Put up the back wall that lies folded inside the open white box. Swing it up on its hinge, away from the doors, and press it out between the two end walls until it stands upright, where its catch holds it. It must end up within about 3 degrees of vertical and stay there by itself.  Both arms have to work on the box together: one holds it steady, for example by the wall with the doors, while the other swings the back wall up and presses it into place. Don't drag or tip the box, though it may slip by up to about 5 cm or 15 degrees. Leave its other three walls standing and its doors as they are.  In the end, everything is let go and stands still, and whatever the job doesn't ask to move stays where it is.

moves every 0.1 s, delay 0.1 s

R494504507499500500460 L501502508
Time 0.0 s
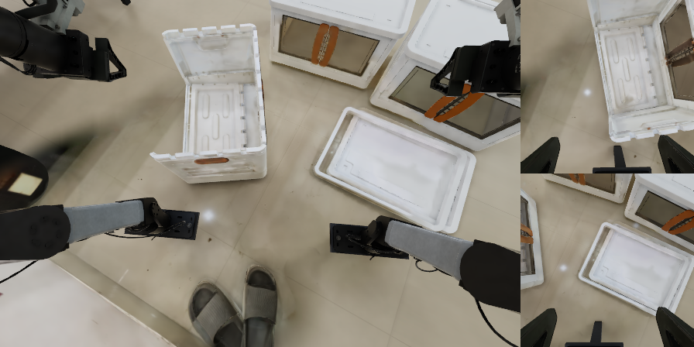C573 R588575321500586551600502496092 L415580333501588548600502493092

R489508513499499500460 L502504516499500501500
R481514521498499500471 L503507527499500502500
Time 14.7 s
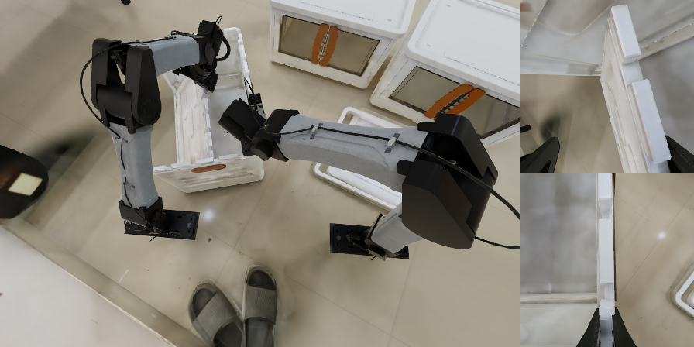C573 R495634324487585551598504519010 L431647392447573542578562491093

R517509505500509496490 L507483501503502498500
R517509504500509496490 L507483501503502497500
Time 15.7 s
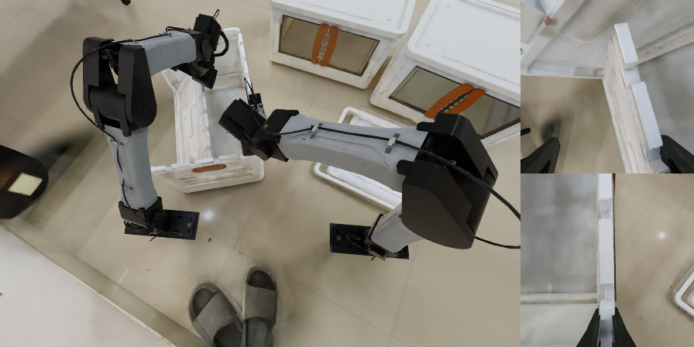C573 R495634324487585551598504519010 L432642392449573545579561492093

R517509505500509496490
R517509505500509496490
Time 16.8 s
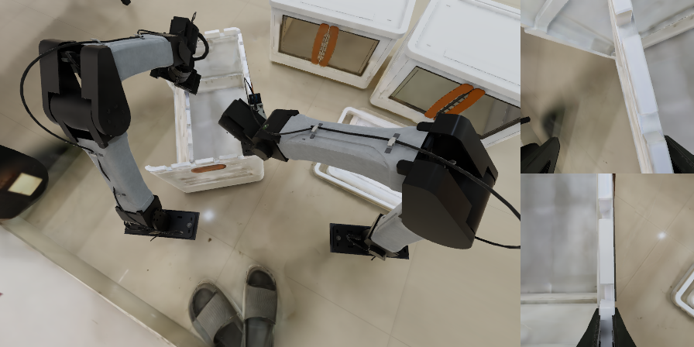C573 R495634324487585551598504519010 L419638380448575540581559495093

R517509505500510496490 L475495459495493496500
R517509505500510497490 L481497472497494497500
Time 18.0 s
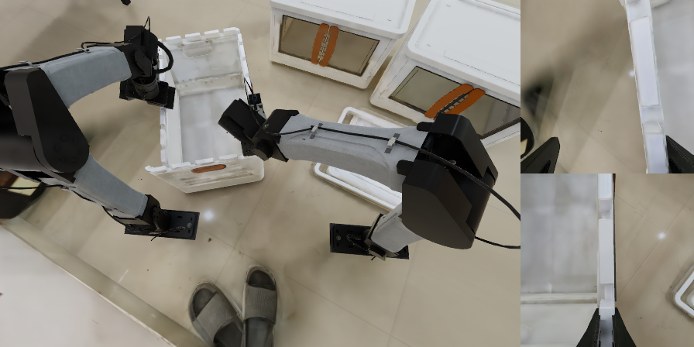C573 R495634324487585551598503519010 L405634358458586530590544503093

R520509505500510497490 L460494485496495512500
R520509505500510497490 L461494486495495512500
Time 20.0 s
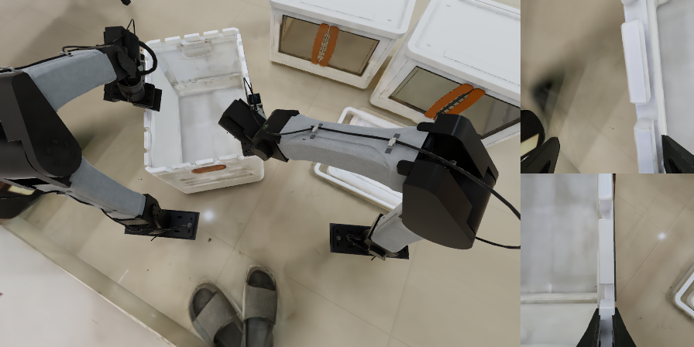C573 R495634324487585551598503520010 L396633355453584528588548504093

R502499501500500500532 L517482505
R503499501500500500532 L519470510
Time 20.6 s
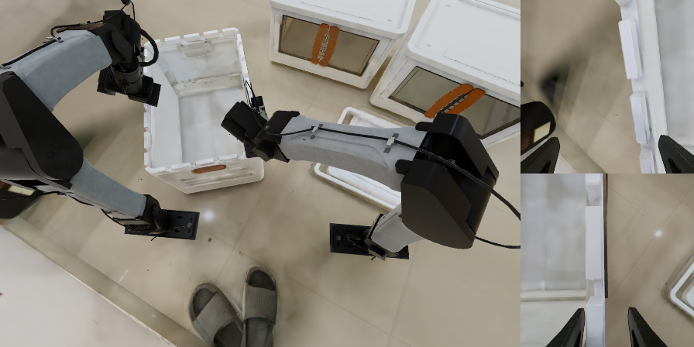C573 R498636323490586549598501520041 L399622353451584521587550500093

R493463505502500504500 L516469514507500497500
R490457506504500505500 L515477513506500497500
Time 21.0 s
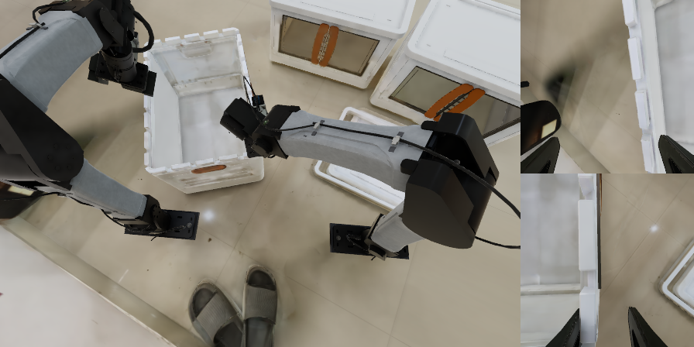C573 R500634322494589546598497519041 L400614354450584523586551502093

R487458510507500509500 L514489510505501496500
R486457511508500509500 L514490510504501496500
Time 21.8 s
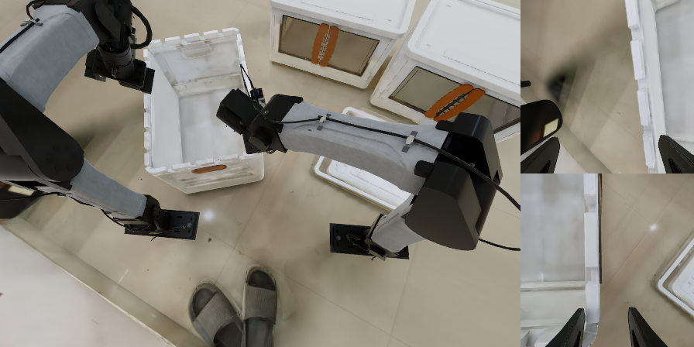C573 R499628322494589545598497520041 L401611354450584523586551502093

R488462510508500509500 L514493510504501496500
R489464509507500508500 L514494509504501496500
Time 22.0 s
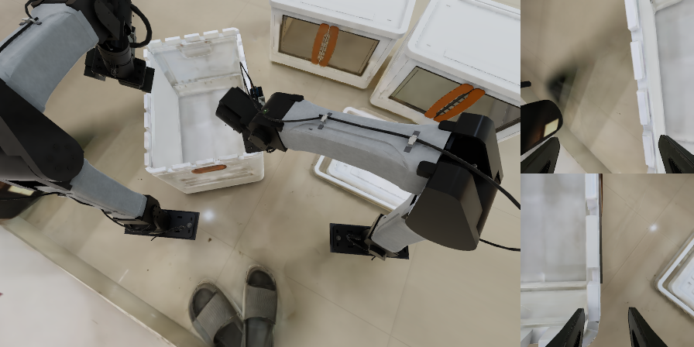C573 R499627322494589545598497520041 L401611354450584523586551502093

R489465509507500508500 L514494509504501496500
R488465510508500509500 L512497508503501496500
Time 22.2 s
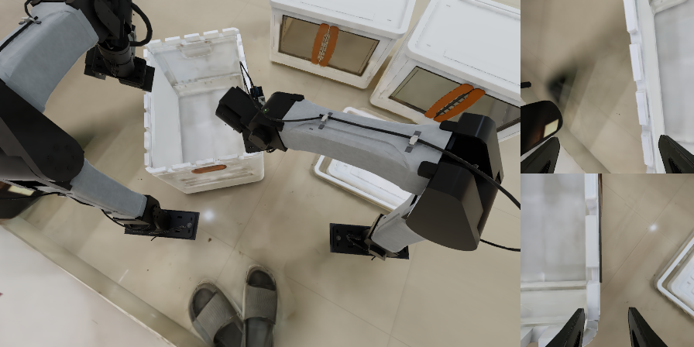C573 R499627322494589545598497520041 L402610355451583525586550503093

R488466510508500509500 L508500505501500497500
R490471508507500507500 L504502502
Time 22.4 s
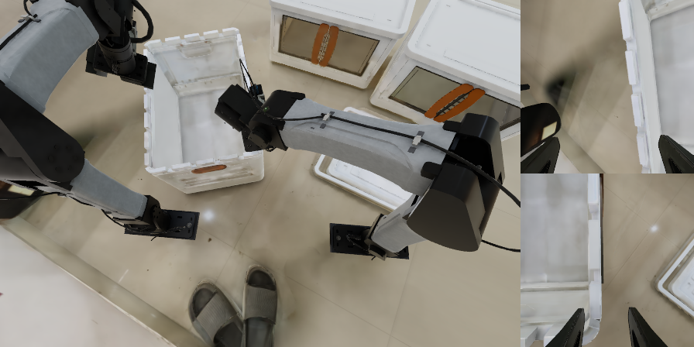C573 R498624323492588546598498520041 L403609356452583527587549503093

R494481506504500504500 L503503501
R497493503 L501504501
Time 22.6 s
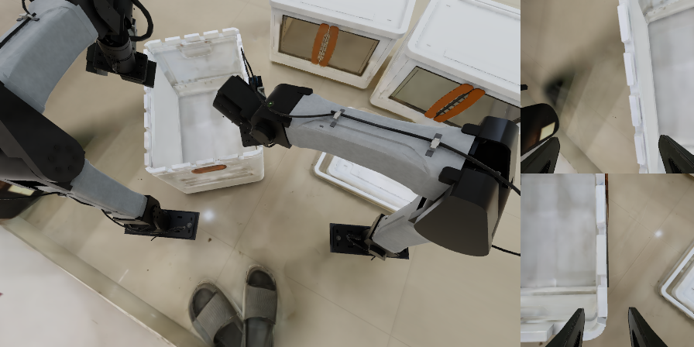C573 R497619324488586550598502519041 L404609356453584527588548504093

L501504501
L500504501
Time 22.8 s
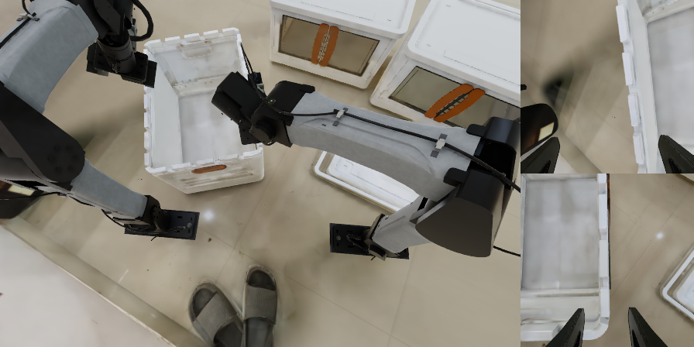C573 R496618324487585551598503519041 L404609356453584527588548504093

R500502499 L500504500
R500502500 L500502500
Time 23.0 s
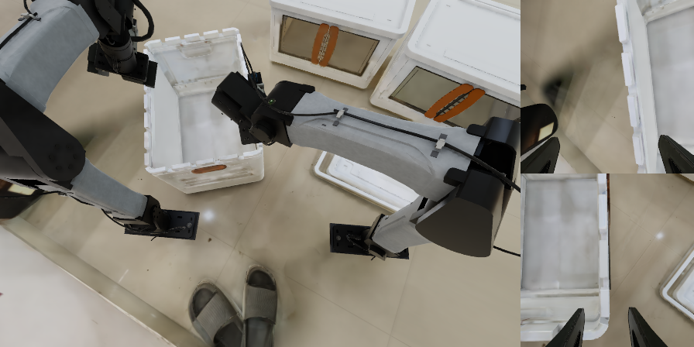C573 R496618324487585551598503519041 L404609357453584527588548504093

hold
R500502500
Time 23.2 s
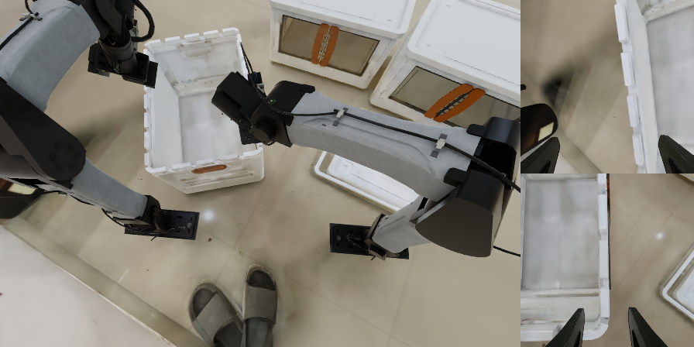C573 R496618324488585551598503519041 L404610357453584526588548504093

R500502499
R501503499
R501503500
R501503500
R500502499
R500503499
R500502500
R500502500
R500502500
R500502500
R500502500
R500502500
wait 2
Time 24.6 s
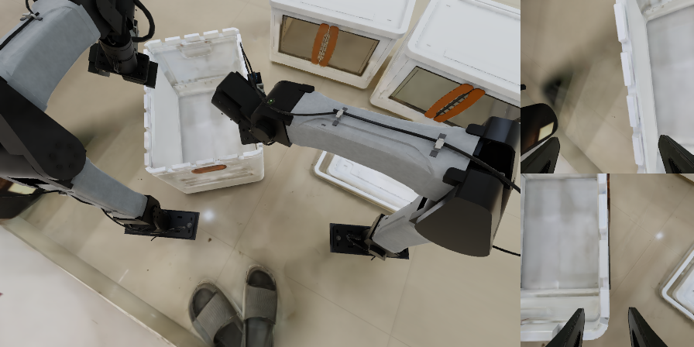C573 R496618324488585551598503519041 L404610357453584526588548503093

hold
hold
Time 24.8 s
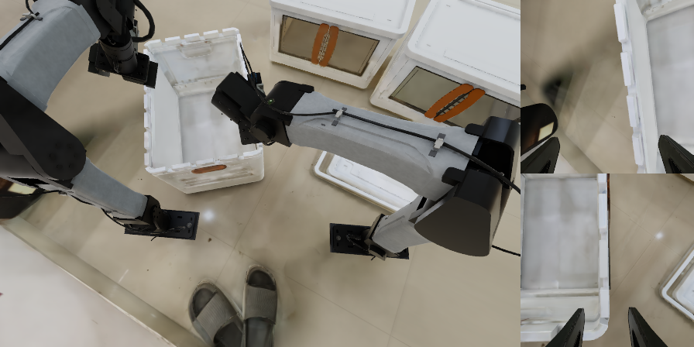C573 R496618324488585551598502519041 L404610357453584526588548503093

hold
hold
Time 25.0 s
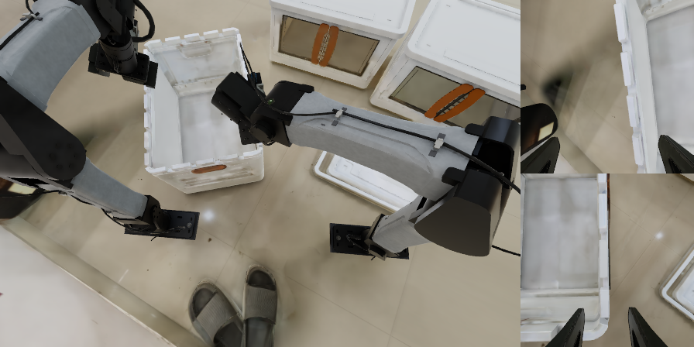C573 R496618324488585551598502519041 L404610357453584526588548503093

hold
hold
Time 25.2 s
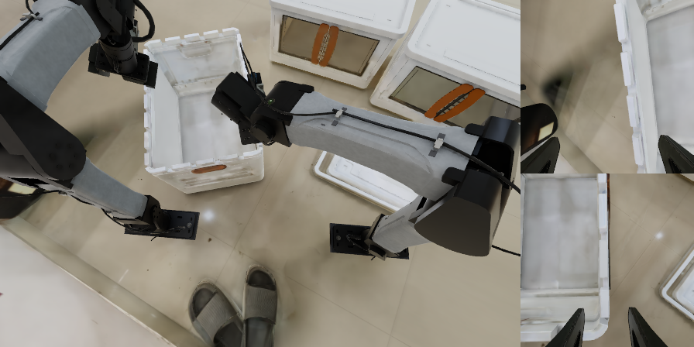C573 R496618324488585551598502519041 L404610357453584526588548503093

done
